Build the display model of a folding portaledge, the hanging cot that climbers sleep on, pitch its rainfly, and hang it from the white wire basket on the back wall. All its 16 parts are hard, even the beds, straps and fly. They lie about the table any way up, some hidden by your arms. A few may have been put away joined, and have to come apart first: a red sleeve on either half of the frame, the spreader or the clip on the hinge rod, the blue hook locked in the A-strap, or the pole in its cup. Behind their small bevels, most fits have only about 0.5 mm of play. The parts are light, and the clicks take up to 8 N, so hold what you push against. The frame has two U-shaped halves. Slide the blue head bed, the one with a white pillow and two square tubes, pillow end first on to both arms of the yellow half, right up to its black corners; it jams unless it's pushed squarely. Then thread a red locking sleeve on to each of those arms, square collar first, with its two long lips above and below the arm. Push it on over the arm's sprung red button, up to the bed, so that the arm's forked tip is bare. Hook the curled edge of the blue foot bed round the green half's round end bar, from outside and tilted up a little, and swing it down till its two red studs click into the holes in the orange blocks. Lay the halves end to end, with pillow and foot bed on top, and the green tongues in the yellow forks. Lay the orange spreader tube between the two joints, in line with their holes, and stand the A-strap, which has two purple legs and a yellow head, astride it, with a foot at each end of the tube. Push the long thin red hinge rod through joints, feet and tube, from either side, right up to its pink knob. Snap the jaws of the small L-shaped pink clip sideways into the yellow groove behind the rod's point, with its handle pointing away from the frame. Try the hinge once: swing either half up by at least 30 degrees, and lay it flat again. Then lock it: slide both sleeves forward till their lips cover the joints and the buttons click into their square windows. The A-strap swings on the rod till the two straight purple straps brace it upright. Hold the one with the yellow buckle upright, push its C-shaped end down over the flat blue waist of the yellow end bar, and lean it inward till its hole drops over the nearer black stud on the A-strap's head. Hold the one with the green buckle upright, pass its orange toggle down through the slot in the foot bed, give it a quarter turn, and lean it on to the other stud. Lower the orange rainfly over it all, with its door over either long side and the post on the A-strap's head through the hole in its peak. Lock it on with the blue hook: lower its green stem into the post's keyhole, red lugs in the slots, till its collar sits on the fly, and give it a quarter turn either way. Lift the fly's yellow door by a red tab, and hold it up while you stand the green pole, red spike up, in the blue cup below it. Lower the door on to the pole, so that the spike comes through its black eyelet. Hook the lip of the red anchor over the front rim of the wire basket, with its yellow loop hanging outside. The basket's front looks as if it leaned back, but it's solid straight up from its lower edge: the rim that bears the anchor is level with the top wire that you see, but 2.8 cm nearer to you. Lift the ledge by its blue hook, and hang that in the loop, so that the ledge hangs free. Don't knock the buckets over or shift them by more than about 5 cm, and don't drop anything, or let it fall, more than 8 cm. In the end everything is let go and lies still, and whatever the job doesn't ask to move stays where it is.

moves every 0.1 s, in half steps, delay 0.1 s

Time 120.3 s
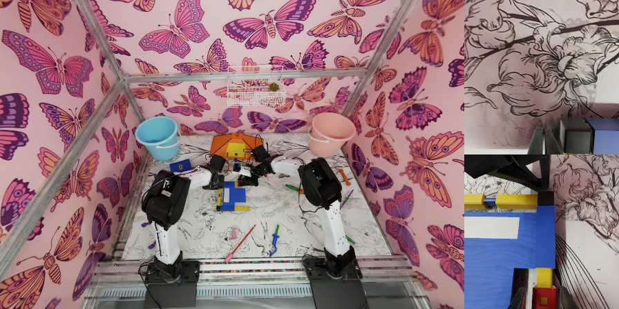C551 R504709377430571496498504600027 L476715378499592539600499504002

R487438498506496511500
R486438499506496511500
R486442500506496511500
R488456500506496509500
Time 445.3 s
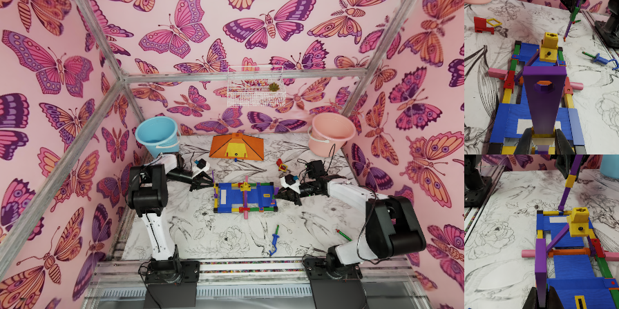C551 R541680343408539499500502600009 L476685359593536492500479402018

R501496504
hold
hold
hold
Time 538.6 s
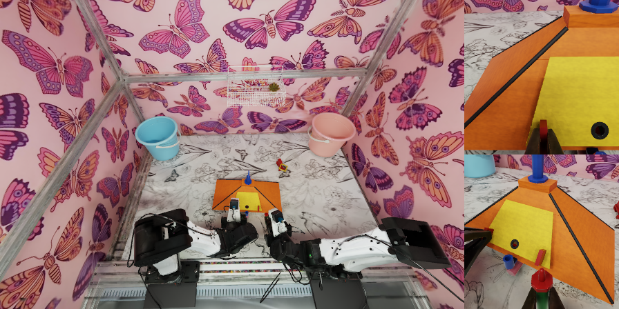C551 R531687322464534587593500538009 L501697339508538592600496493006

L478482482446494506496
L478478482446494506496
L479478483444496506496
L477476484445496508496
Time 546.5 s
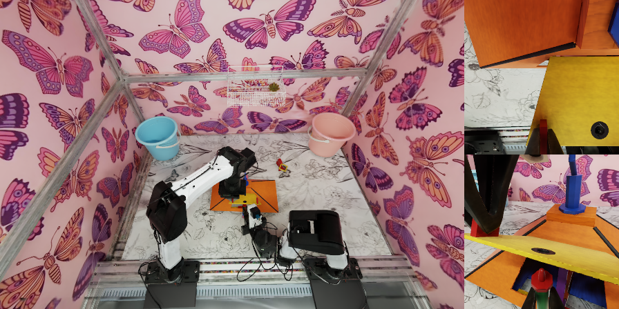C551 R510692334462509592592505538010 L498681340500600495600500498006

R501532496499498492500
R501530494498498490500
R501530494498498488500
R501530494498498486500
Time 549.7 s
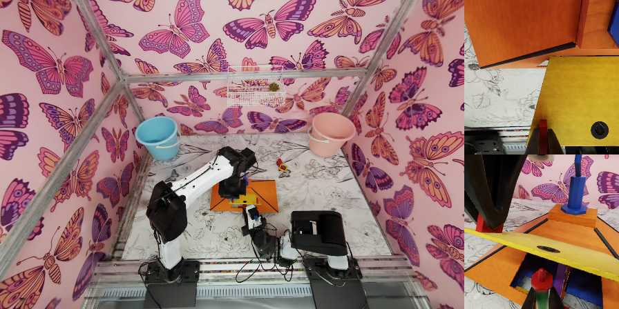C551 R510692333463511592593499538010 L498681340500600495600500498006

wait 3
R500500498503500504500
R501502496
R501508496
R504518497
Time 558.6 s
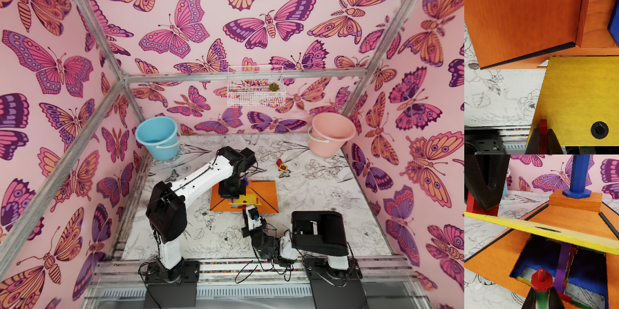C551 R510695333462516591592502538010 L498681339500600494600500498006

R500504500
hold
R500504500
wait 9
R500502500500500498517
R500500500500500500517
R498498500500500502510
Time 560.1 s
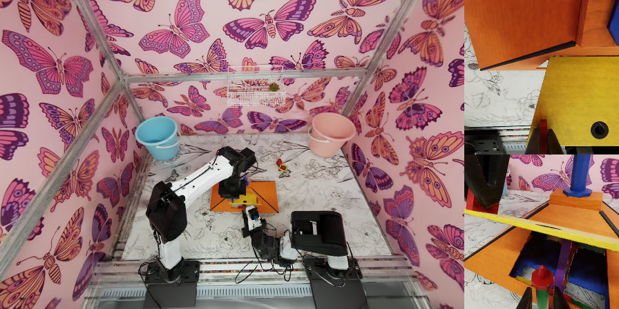C551 R510696333462516591592501538021 L499681340500600495600500498006

R498492500
R507488481
R512486465
R519484458
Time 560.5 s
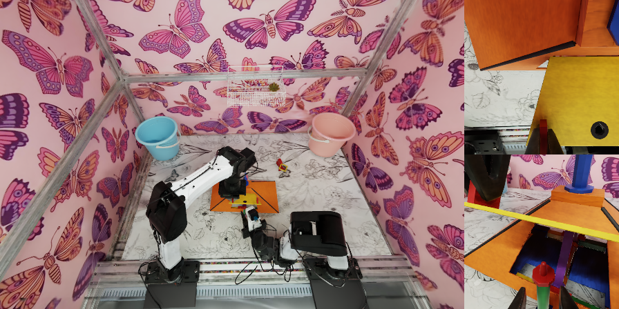C551 R510697331461517591592500539026 L499681340500600495600500498006

R520476466501504506500
R522472476501508508500
R521476482501508506500
R522482484501508506500
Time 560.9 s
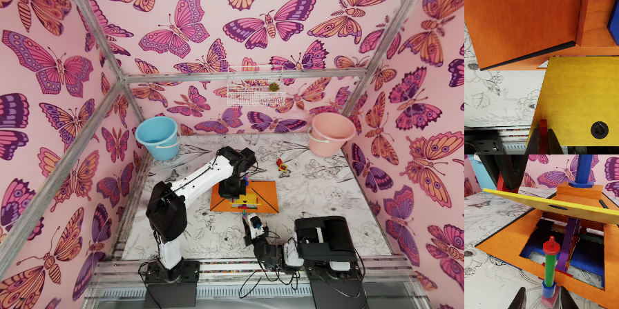C551 R512696324459517590591500542026 L499681340500600495600500498006

R520484486501508504500
R518484489501508504500
R518482489501506506500
R518482489501506506500
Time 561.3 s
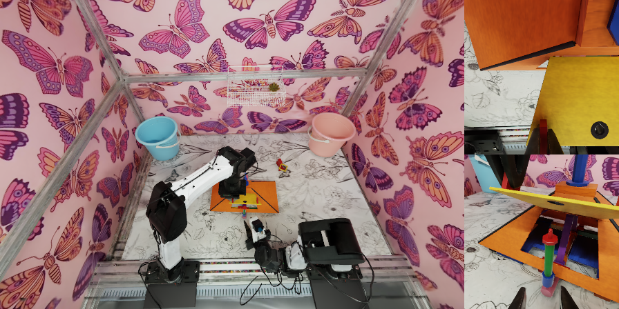C551 R513695321460517590591500541026 L499681340500600495600500498006

R515484493501506504500
R512484498501506504500
R511484502501506506500
R509484504501506506500
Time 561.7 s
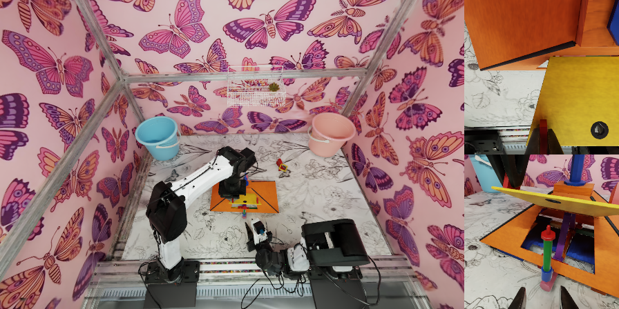C551 R514695320460517590591500541026 L499681340500600495600500498006

R509484503503506506500
R509484503503504506500
R507486503501504504500
R502488502
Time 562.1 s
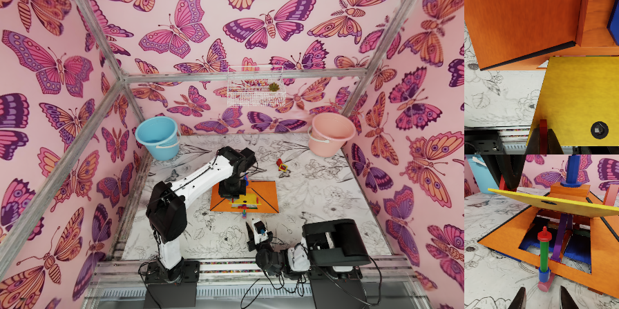C551 R515694320461517591592500539026 L499681340500600495600500498006

R500492502
hold
R498504500
R498504500
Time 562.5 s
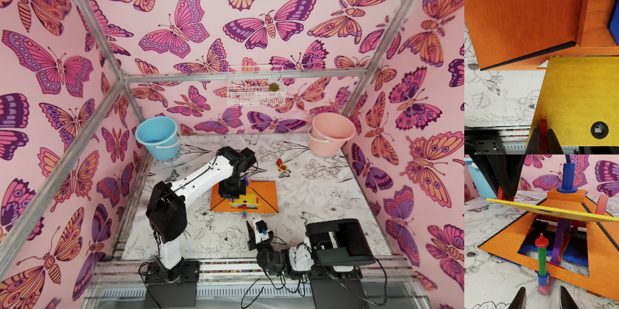C551 R515693320462516591592503538026 L499681340500600495600500498006

hold
hold
hold
hold
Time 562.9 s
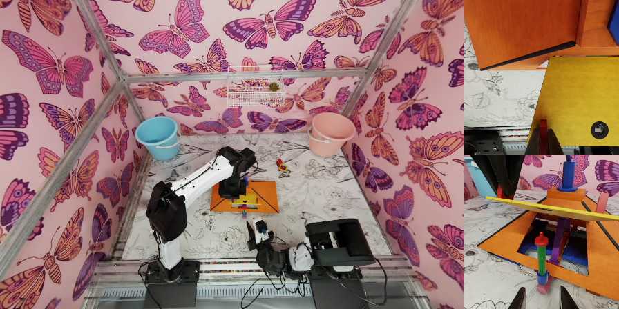C551 R515693320462516591592502538026 L499681340500600495600500498006

L503506495516500499496
L504512489532500498496
L500518490544500498496
L500518490548498497496
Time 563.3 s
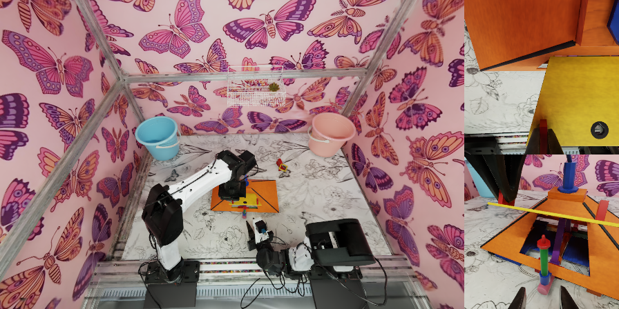C551 R515693320462516591592502538026 L499682339501600503600499497006

L500516500536496498496
L501514504532496498496
L501514504530496499496
L501510504526496499496
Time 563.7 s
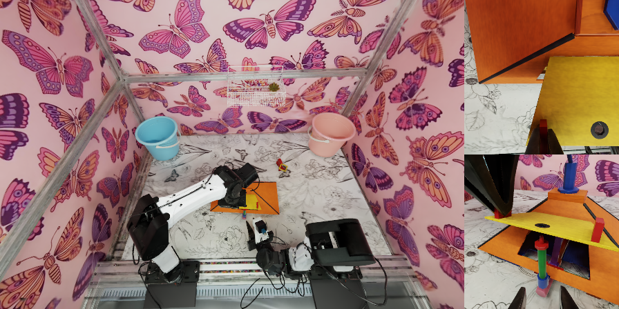C551 R515693320462516591592502538026 L499685337502598521600499496006

L501508504526496499496
L499510506526496499496
L497512505530496499496
L499512504532496498496
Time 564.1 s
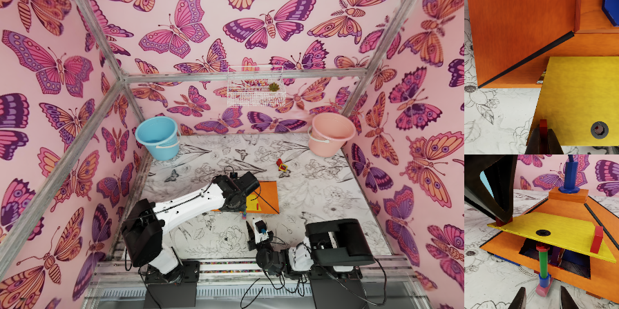C551 R515693320462516591592502538026 L499686336503595532600499496006

L499506506524496498496
L499502508516496499496
L497500509508496501496
L495500505506498501496
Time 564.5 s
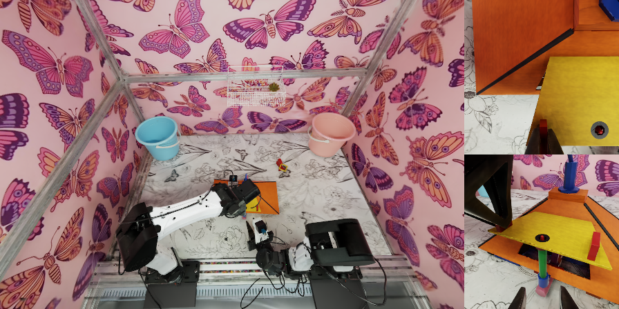C551 R515693320462516591592502538026 L499687336503591540600498496006

L495500505506498501496
L495500505506498501496
L497498505506498501496
L496498503
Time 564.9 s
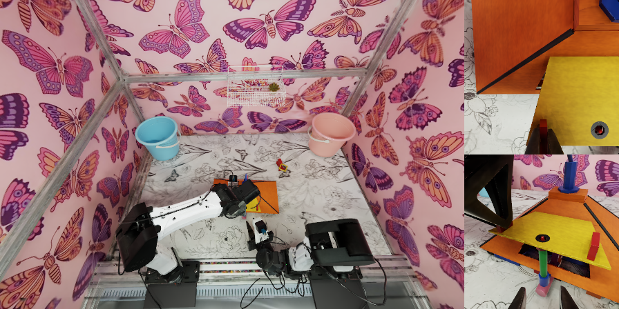C551 R515693320462516591592502538026 L499688336503591541600499496006

L496498503
L496498503
L498498502
hold
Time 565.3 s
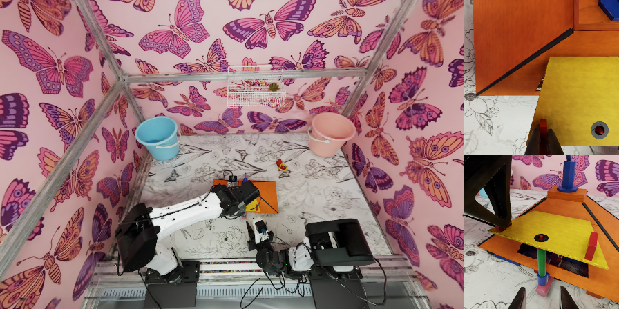C551 R515693320462516591592502538026 L498688336502590543600499497006

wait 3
R523482494489500496509 L500498502500500500516
R545464490476502492509 L500500500500500500516
R547460490474502492505 L500500498500500500513
R562468495469504487500 L501504494
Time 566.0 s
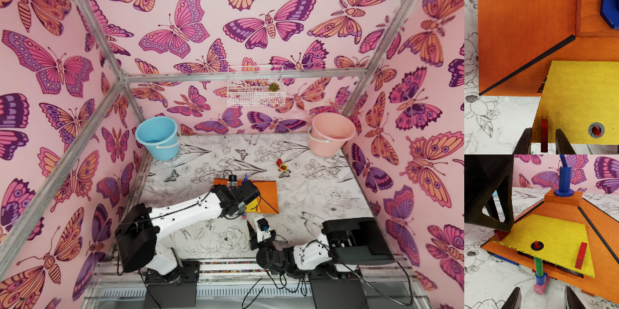C551 R517687320462520590592506538034 L498687337502589545600499498020

R574496503463504472500 L501506492494502501500
R570510504468502467500 L500508490494504501500
R572504526466502471500 L499494484494504501500
R568512541466500471500 L500480478494504503500
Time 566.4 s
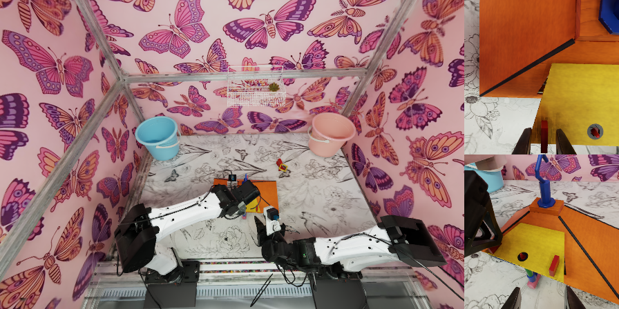C551 R524680321464534587593510535034 L498687337502589546600498499020

R566508549467500473500 L499470474494504501500
R552496550468496479500 L507462482504502499500
R541492549466492482500 L509460492512500500500
R540492556467490484500 L512462498518498501500
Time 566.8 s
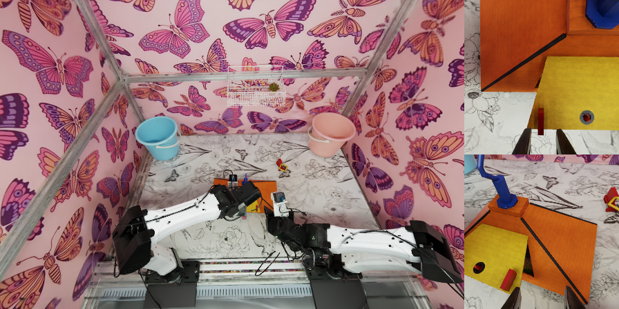C551 R535679332473550582596507528034 L499683335503588546600498497020

R526496530475486486500 L506472501514498501500
R521494529476484488500 L508474509520496500500
R522490535474484488500 L511476516525496502500
R535480557470490489500 L518476519531498501500
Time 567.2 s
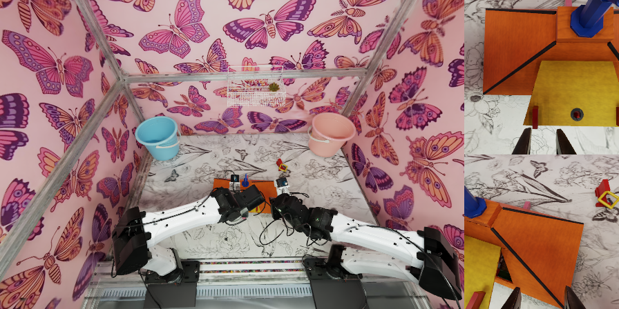C551 R541678340476563574596505526034 L501679334503584554600499497020

R538482562470492489500 L520478523533498500500
R534490555465488488500 L519482525535496500500
R535494551465486488500 L517486525533496500500
R534498553466486490500 L515492526533496502500
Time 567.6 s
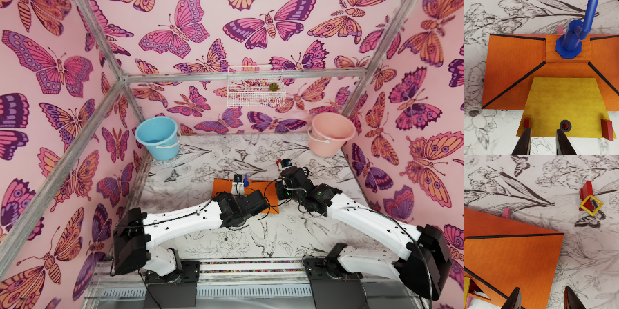C551 R548674354482574564597505522034 L504675337503574567600498497020

R532502553466486490500 L517492527535496502500
R530508554466488490500 L519496527535496502500
R524518555466488492500 L519500529535498504500
R522526555468490492500 L520504531535498504500
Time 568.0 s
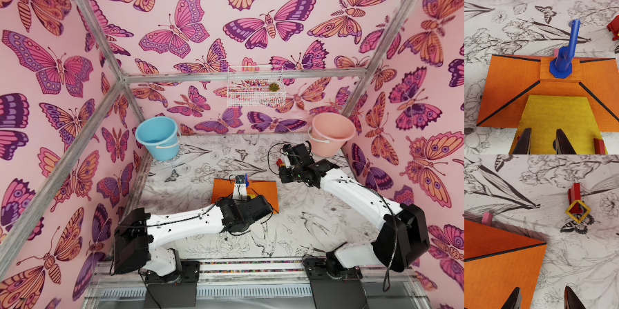C551 R554674368485584552598504521034 L506673340503562578600496499020

R520530555470490491500 L520504531536498506500
R518536554472492493500 L520502533536498506500
R516540554472492493500 L522502535535498504500
R514542554475494494500 L520504535535498504500
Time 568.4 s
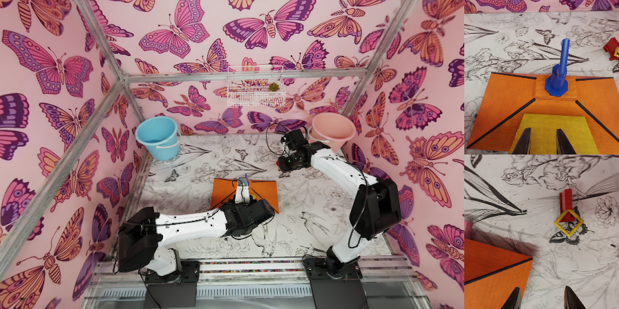C551 R557679380489591539598503521034 L508673344502548588600497500020

R514542556475494494500 L520504535535498504500
R516542554475496494500 L521502537535498504500
R515540548475496494500 L520498535535498502500
R513528526479496496500 L519496527527500501500
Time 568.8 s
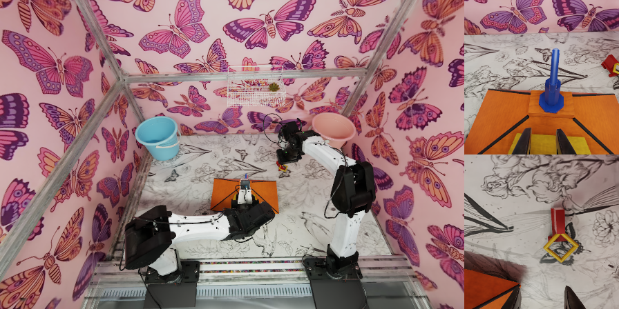C551 R559687394492595529598502520034 L510675347501533594600498500020

R511526514479496496500 L514492520518500501500
R512520508481496495500 L509492515510500500500
R509518515483496497500 L504498511
R512522510483496497500 L501508508
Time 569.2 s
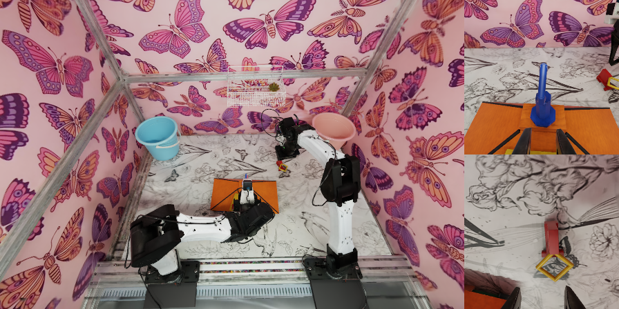C551 R560690401494597523598502520034 L512673349502524597600496499020

R513522502483496497500 L499512506499500506500
R510518498483496497500 L499514504499500506500
R509514496485498497500 L498512502
R508512499487498498500 L500508500
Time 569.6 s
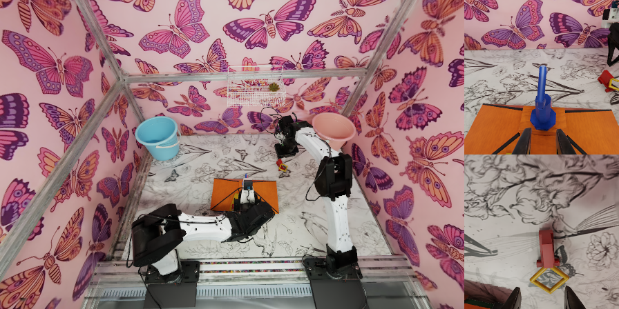C551 R561693404495598519598501520034 L512674350501524597600498500020

R509514496487498498500
R511516496487498498500
R509514492487498498500
R508510488489496498500
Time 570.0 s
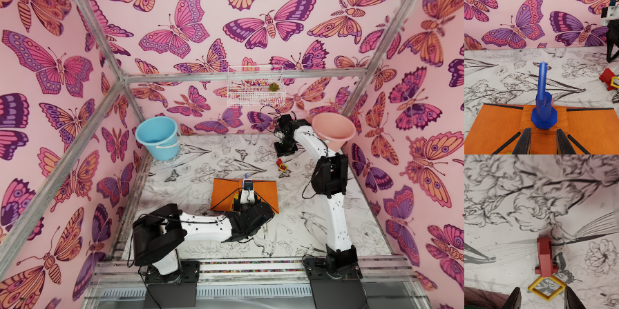C551 R561694407495598518598501519034 L512674350501524597600499499020

R505506485489496498500
R505506485492496499500
R506506487494498499500
R506508487494498499500
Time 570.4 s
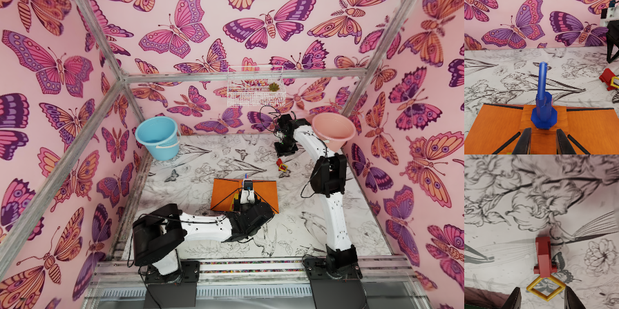C551 R561694407496599516598501520034 L512674350501524597600499499020

R504508487494498499500
R504506489494498499500
R503506491
R501506494
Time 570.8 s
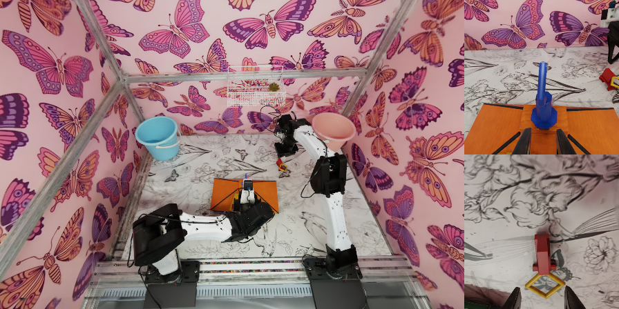C551 R562694406496599514598501521034 L512674350501524597600499499020

R500504498
R498504498
hold
hold
hold
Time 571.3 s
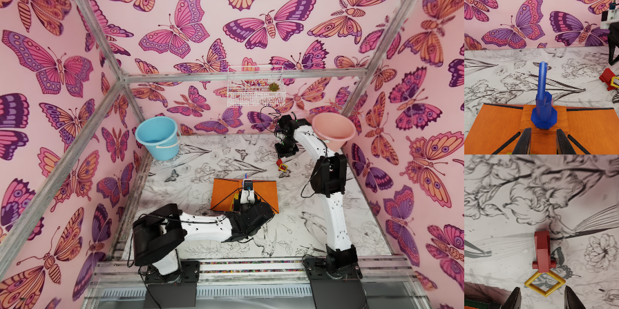C551 R562695405496599513598501521034 L512674350501524597600499499020

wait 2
R499522504500496502500
R499540506500492502500
R499550508502490502500
R499540516507492503500
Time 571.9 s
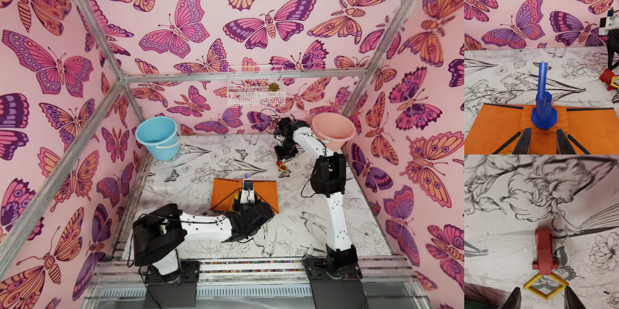C551 R562699404496599510597502523034 L512674350501524597600499499020

R498530521509494503500
R498518523511496502500
R498516521509496503500
R499512516506498501500
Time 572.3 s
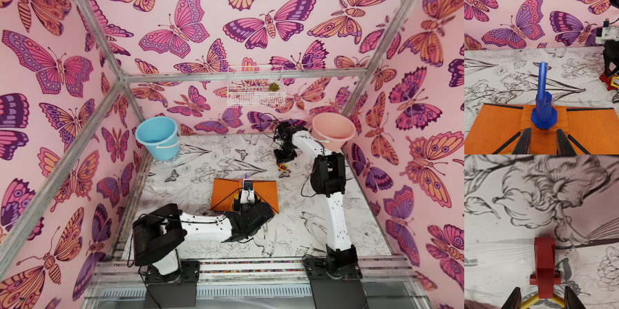C551 R562705404495599510597502525034 L512674350501524597600499499020

R499510516
R499512514
R498514513
R500514512
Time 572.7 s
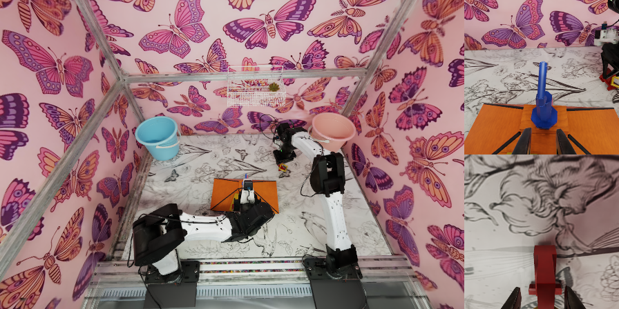C551 R562707405495599511597502526034 L512674350501524597600499499020

R500510510
R499506508
R501502508
R501500508
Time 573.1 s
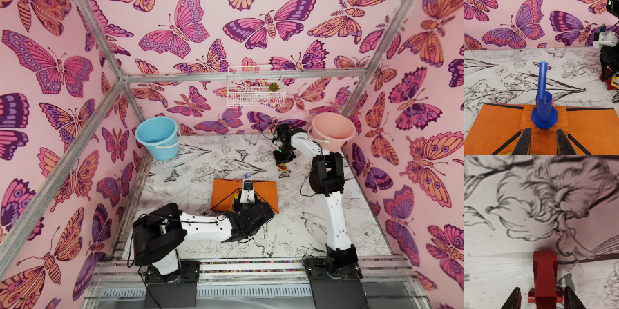C551 R561709406495599511597502526034 L512674350501524597600499500020

R499496508
R499496508
R501498506
R501498506
